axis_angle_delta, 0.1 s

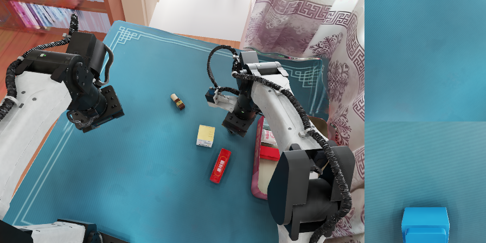R 427 -50 36, 0 0 -100, 96 -27 0, 64. L 285 273 154, 14 2 -99, 68 -73 8, 50. Camera 94 18 699, 40 13 -91, 30 -95 0

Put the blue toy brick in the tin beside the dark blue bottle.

right position: -0.1 0.1 -1.3; rotation: 0.77 -0.64 0.00 0.2; gripper: 6.3
left position: 0.0 0.0 0.0; gripper: 5.0
